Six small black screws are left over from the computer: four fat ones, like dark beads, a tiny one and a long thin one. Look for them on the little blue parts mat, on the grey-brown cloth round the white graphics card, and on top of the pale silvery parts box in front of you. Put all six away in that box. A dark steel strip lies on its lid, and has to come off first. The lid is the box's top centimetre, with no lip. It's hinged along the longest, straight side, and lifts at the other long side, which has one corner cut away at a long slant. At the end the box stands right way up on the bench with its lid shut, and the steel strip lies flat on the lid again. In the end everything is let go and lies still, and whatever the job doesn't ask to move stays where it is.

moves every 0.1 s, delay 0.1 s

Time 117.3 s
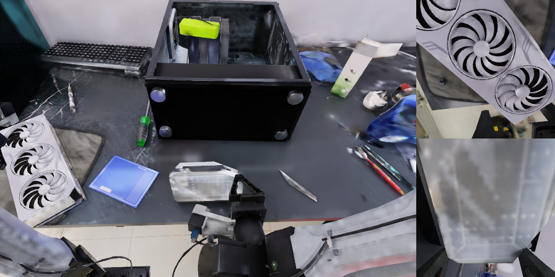C550 R518617310493523597497403523079 L393613318504600507600496492000

L531507497496496500500
L535508496495496500500
L544509496494496500500
L531507496495496501500
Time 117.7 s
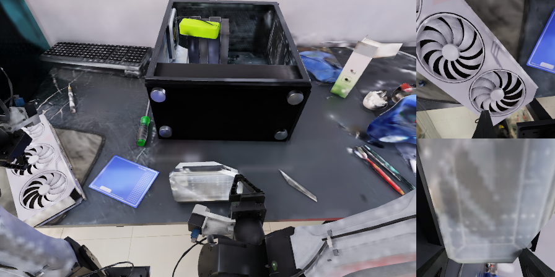C550 R518617310493523597497403523079 L404614318505600506600496492000

L531506496495495501500
L535507495495495501500
L543508496495496500500
L530506496495495501500
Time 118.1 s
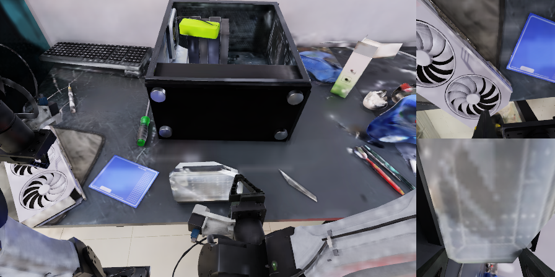C550 R518617310493523597497403523079 L416614320504600505600496493000

L530507496495495501500
L535508496495495501500
L542508497494496501500
L529507496495495501500
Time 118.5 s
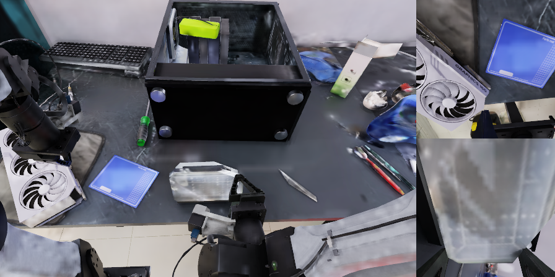C550 R518617310493523597497403523079 L428614321505600503600495493000

L528508496495494502500
L532508496495494502500
L540508497495495502500
L527508495495495502500
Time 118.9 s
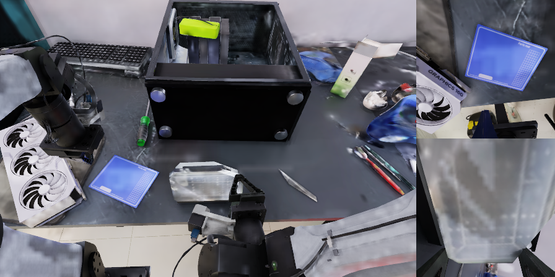C550 R518617310493523597497403523079 L440614322505600501600495493000

L527508496495494502500
L531508497495494503500
L539509499495496503500
L526509499495495503500
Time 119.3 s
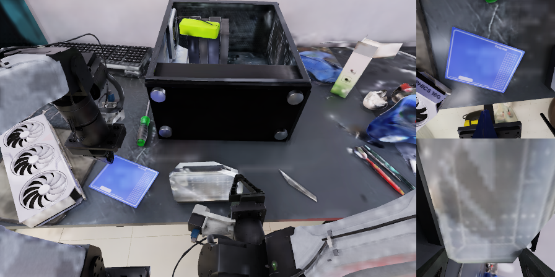C550 R518617310493523597497403523079 L451615322506600499600494494000

L525507502496494503500
L530505505497495503500
L539504507497496503500
L528503505497495503500
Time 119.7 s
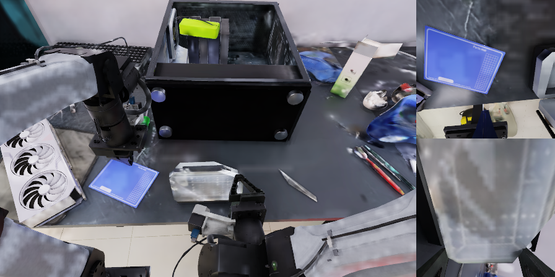C550 R518617310493523597497403523079 L462616323505600496600495495000

L528503505497495503500
L533503505497495503500
L542504506497496502500
L529505504498496502500
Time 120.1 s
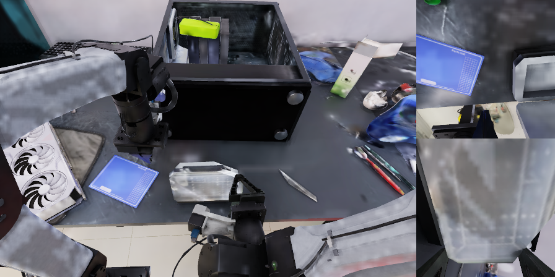C550 R518617310493523597497403523079 L473616324504600494600496496000

L530504503497495502500
L535503503497496502500
L544504504496497502500
L532505501496496502500
